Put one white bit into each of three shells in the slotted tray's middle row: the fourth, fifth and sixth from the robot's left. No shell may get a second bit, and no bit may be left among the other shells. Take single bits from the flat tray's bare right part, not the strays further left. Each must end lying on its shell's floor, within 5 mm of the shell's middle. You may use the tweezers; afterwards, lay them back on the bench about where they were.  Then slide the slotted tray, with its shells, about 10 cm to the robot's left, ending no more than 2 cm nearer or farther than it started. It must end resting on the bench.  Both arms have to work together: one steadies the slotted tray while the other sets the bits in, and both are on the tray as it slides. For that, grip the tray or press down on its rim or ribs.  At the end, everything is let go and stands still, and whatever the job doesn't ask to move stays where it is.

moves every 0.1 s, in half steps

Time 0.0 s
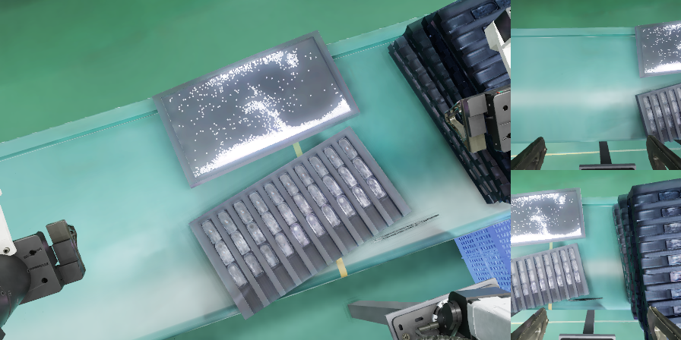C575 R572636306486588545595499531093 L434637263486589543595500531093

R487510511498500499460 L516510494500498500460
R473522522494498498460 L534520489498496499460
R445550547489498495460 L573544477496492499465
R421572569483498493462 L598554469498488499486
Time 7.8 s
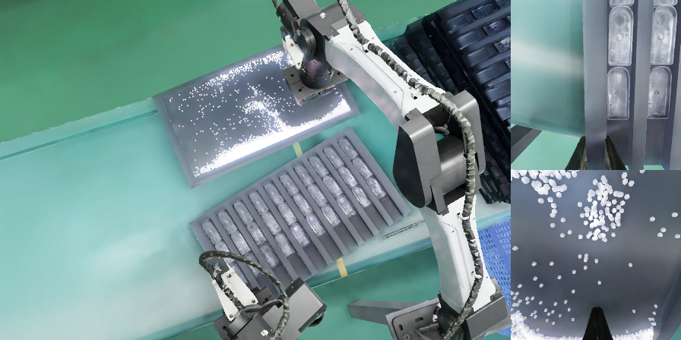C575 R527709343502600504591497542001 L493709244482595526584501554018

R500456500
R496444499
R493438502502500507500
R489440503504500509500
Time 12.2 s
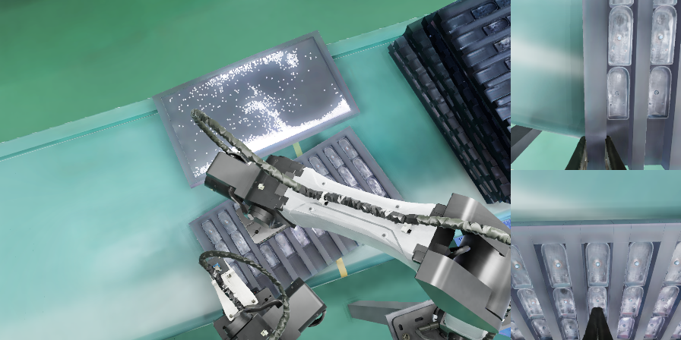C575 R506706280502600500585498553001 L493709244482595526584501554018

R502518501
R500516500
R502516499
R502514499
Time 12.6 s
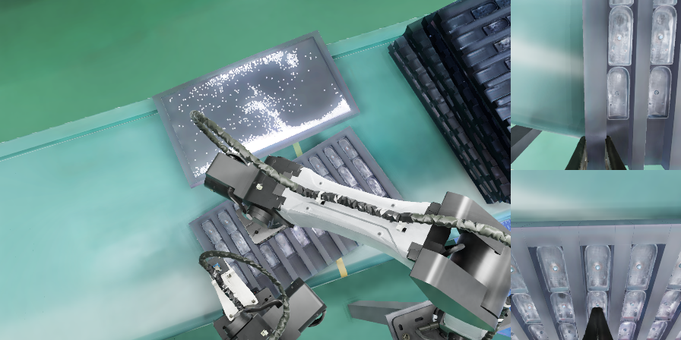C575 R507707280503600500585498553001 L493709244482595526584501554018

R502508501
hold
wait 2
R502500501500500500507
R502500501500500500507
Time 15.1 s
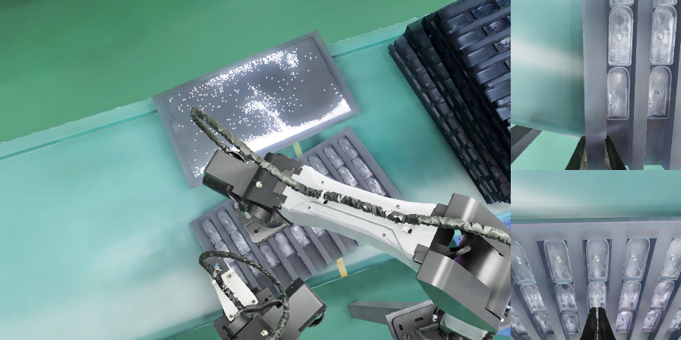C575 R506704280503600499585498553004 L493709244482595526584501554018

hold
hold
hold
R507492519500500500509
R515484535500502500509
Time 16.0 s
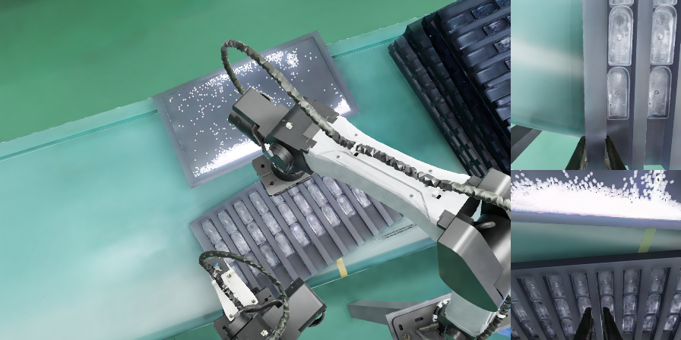C575 R514696301498600503589500545012 L493709244482595526584501554018

R574516645498498493500
R574530639494496492500
R574536639494496492500
R573538641495498495500
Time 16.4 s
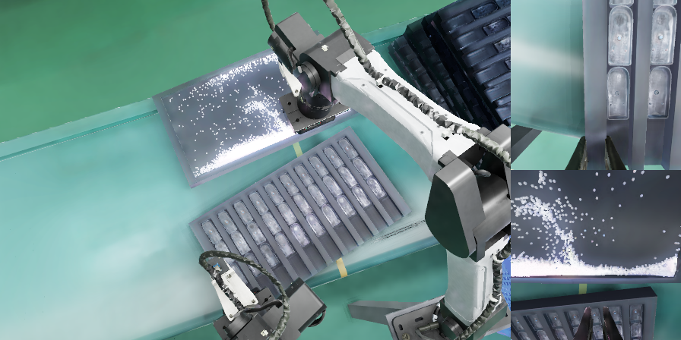C575 R524696327499600505591499541012 L493709244482595526584501554018

R565544624495496495500
R559550603493496494500
R542558566491494493500
R531564538489496493500
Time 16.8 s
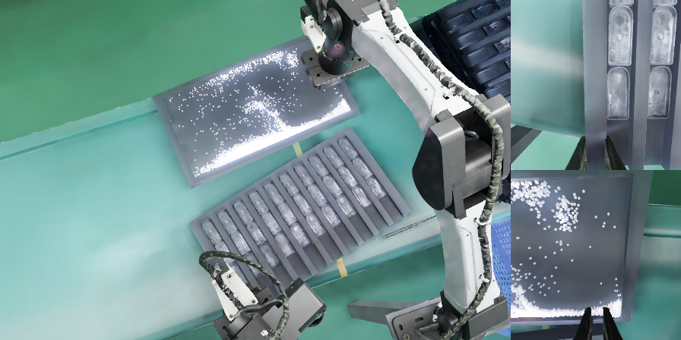C575 R533699346499600508592498538012 L493709244482595526584501554018

R516562509489494495500
R508556500491496495500
R507546498492496498500
R505542497492498498500
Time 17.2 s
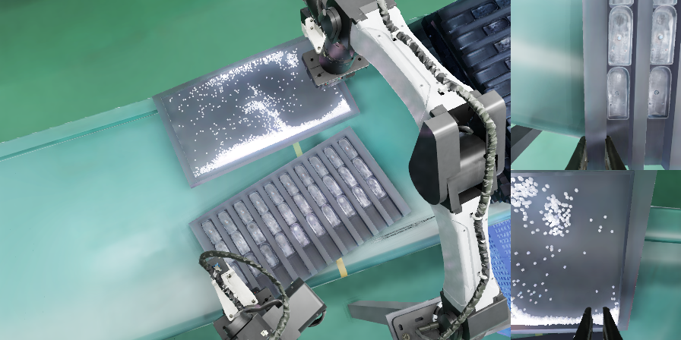C575 R534702347500600506592498540012 L493709244482595526584501554018

R507544498492498498500
R505544495492498498500
R505544495492498498500
R505544495490498497500
R506540493490498497500
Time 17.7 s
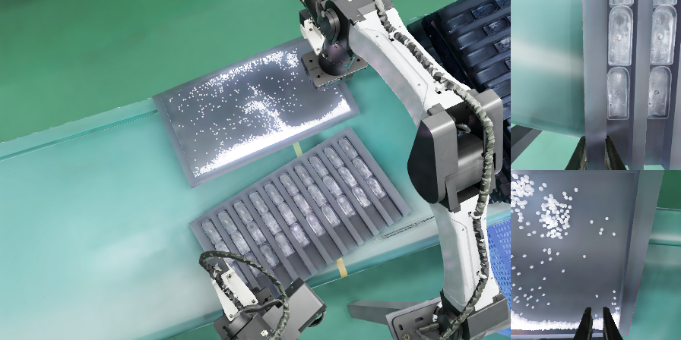C575 R534704347500600505591498540012 L493709244482595526584501554018

R504530493492498498500
R501510496
hold
R499496502
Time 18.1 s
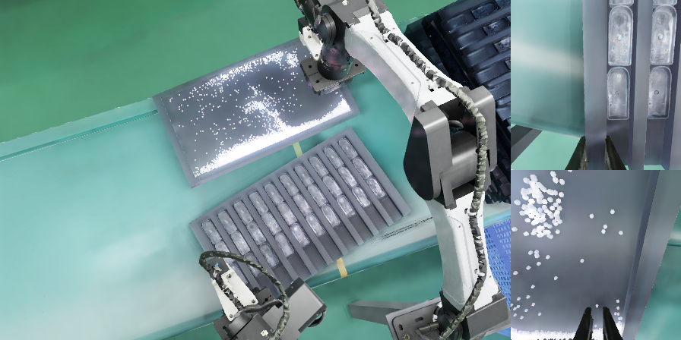C575 R534708346502600502591498541012 L493709244482595526584501554018

R501496502
R501494502
R499496502
R499496502
R498496501
R498496501
R498496501
R499496502
R498502499
R496506499
R498510499
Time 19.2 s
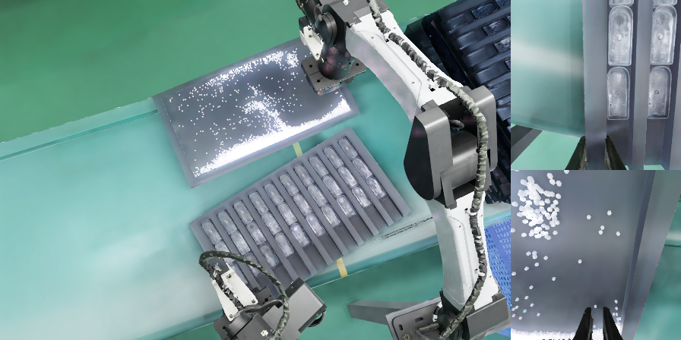C575 R534708346501600503591498541012 L493709244482595526584501554018

R498514499
R499514496
R500514494
R500514492
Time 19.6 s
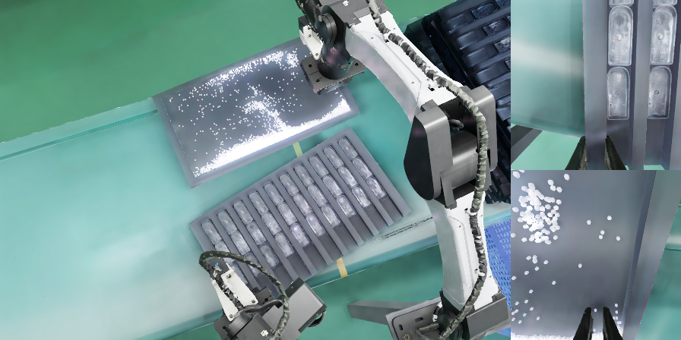C575 R534708347501600504591498541012 L493709244482595526584501554018

R500510494
R502510494
R502510494
R502510494
R499506496
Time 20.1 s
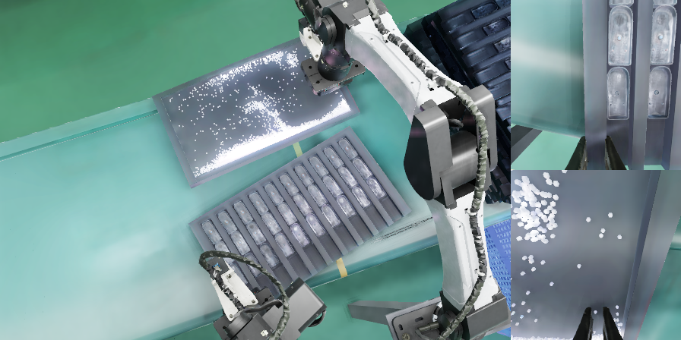C575 R534709346501600503591498541012 L493709244482595526584501554018

R501504498
R501504498
R501504498
R501504498
R501504498
R501504498
R501504498
R501504498
R501504498
hold
R501504498500500500495
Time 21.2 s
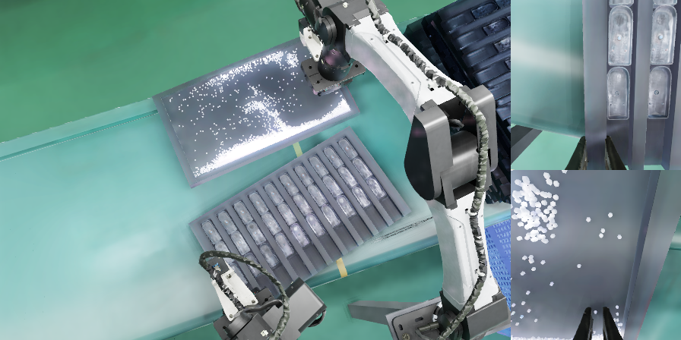C575 R534709346501600503591498541011 L493709244482595526584501554018

R501504498500500500495
R502504499501500498495
R506502500499500496495
R508502500
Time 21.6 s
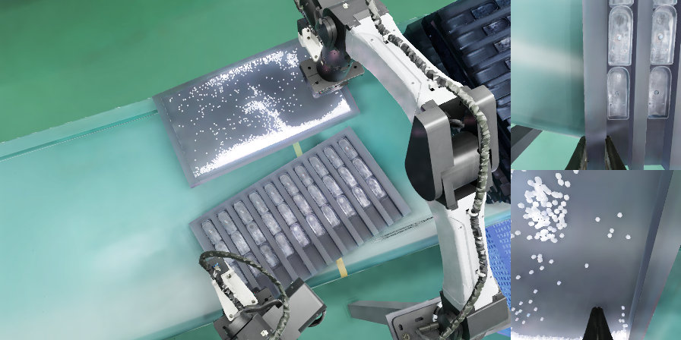C575 R533709346498600503591500541001 L493709244482595526584501554018

R508502500
R508502500
R508502502
R508488502501500496508
R507472504
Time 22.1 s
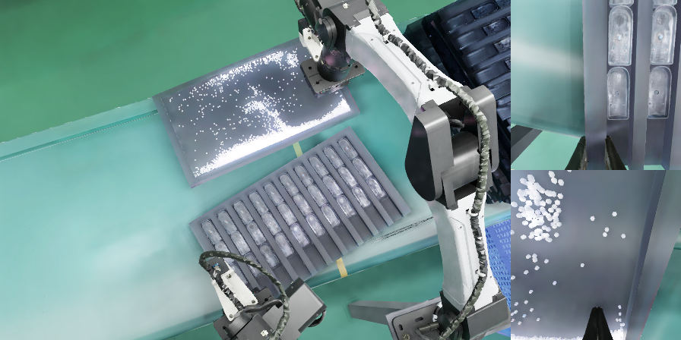C575 R534709346501600503591498541001 L493709244482595526584501554018

R501454502
R495436505
R483436481
R473446453501498504500
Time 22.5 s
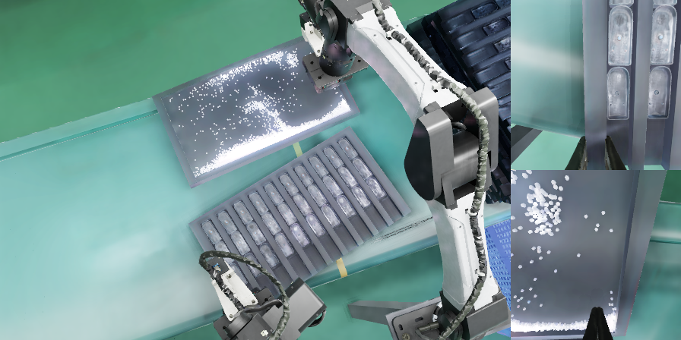C575 R536705345504600502591496541001 L493709244482595526584501554018

R462456404497494503500
R440444378502492507500
R423436367509490513500
R417440371512492516500
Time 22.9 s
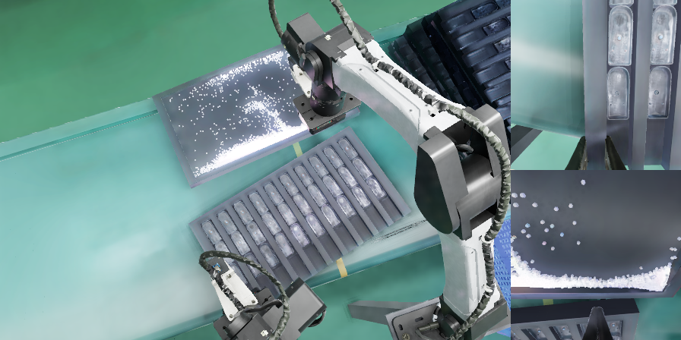C575 R531704323509600496588494547001 L493709244482595526584501554018

R422454377512494516500
R426468378508496515500
R427478374506498514500
R426482372506498516500
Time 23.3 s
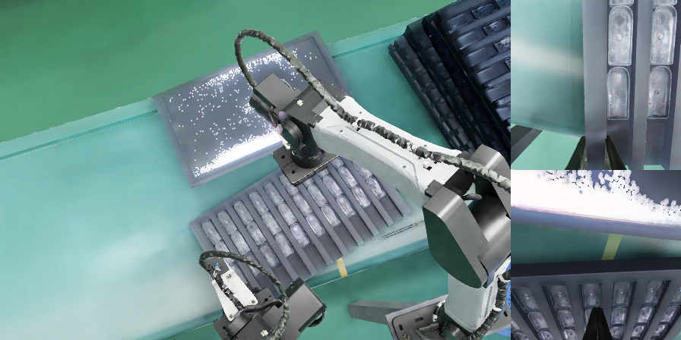C575 R522704300510599497584493553001 L493709244482595526584501554018

R433486388506500516500
R440488409505502518500
R453490445503506518500
R463490469503506518500
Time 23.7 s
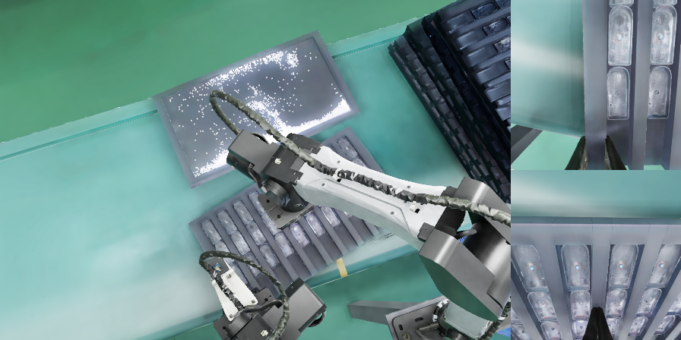C575 R517707286511599499583492556001 L493709244482595526584501554018

R470482488502506517500
R473478493502504517500
R475478491500502516500
R475478491500502516500
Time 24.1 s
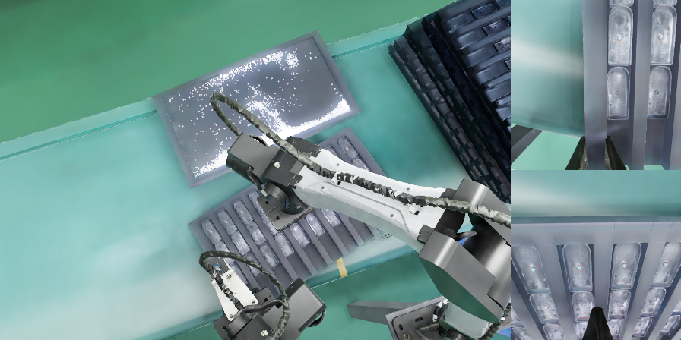C575 R517707286510599499584492554001 L493709244482595526584501554018

R475478491500500515500
R475478491500500515500
R477478492500500515500
R485480494499500510500
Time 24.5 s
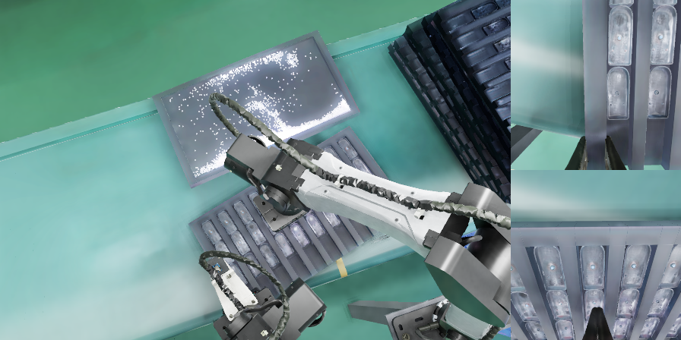C575 R514705285504600500584496554001 L493709244482595526584501554018

R495488496
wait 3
R502506501
R502512499
R502518499
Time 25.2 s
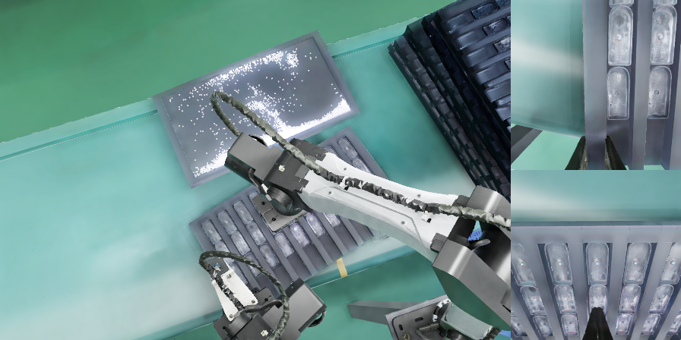C575 R514705285503600500584498554001 L493709244482595526584501554018

R502522499
R500524500
R500520500
R500518500
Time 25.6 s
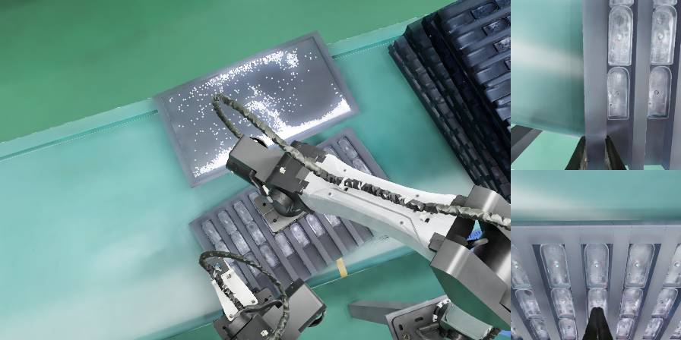C575 R514706285502600500584498554001 L493709244482595526584501554018

R501516498
R502514499
R502514499
R502514499
R502514499
R503514497
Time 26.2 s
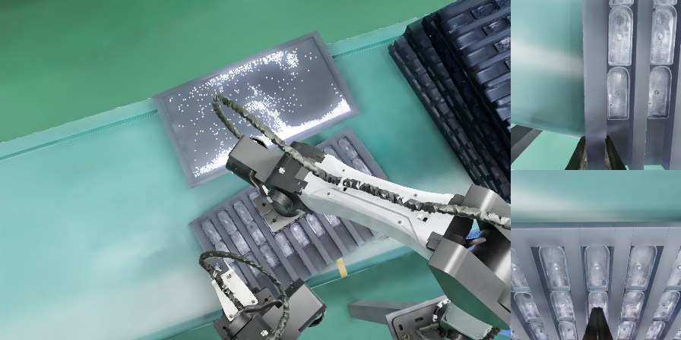C575 R513706285502600500584498554001 L493709244482595526584501554018

R503510497
R501504498
hold
hold
hold
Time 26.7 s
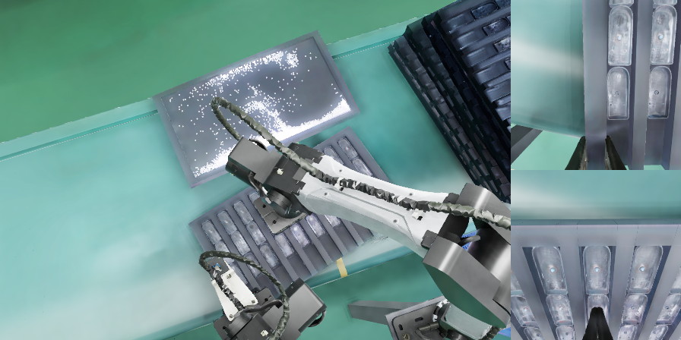C575 R514708284504600499584498554001 L493709244482595526584502554018

R499498502500500500514
R499498502500500500506
hold
hold
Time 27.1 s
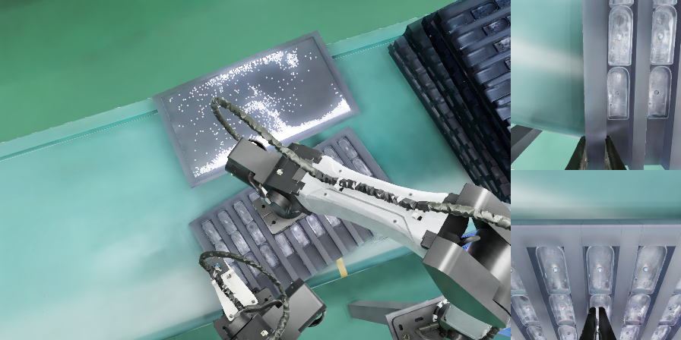C575 R513708284503600498584498554005 L493709244482595526584502554018

R501498504
R501498504
R501498504
R501490504
R501482504
R501476504
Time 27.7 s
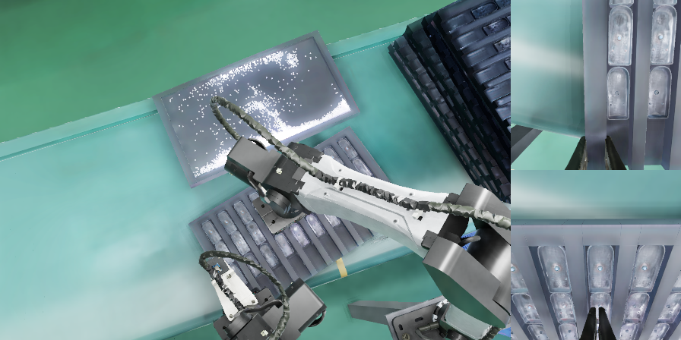C575 R513707284503600498584498554004 L493709244482595526584502554018

R501472504
R501476502
R501480502
R503484503
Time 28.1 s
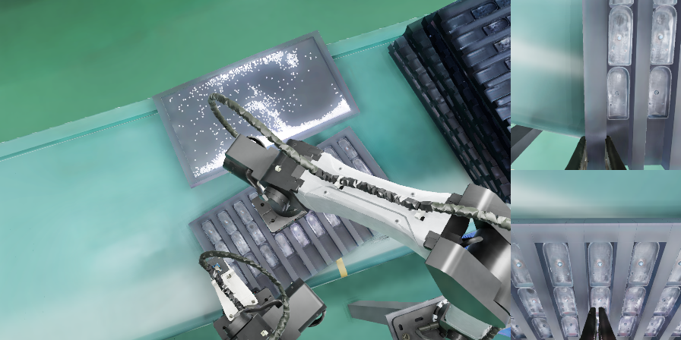C575 R513706284504600498584498554004 L493709244482595526584502554018

R501486502
R501486504
R499486504
R499486504
R498486506
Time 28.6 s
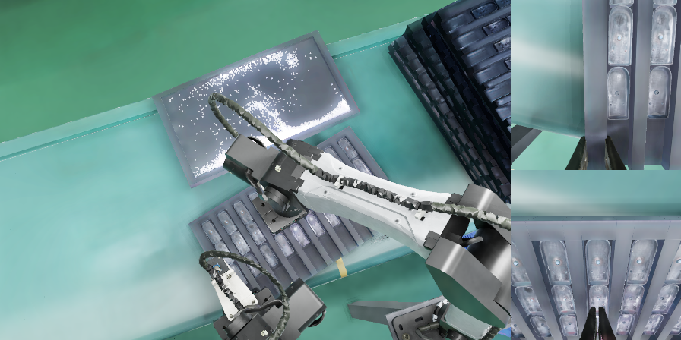C575 R514705284505600498584497554004 L493709244482595526584502554018

R497488503
R497490503
R499494502
hold
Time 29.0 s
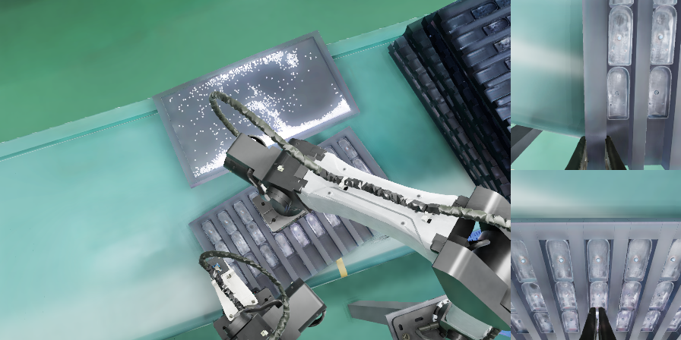C575 R513704284503600499584498554004 L493709244482595526584502554018

hold
hold
R502492517502500501512
R505482535502500501512
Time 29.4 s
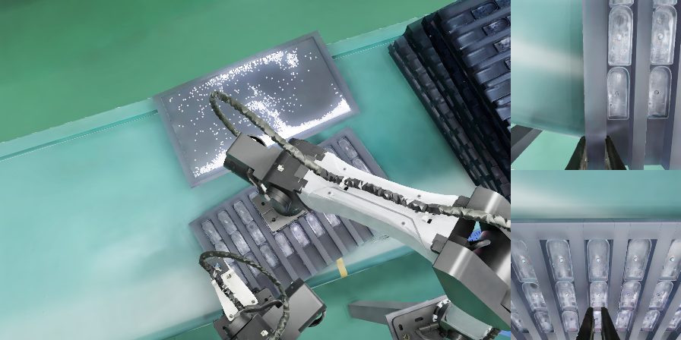C575 R513703285503600499584498554012 L493709244482595526584502554018

R511476582502498501508
R520476624
R530492647501494496500
R537514645498490491500
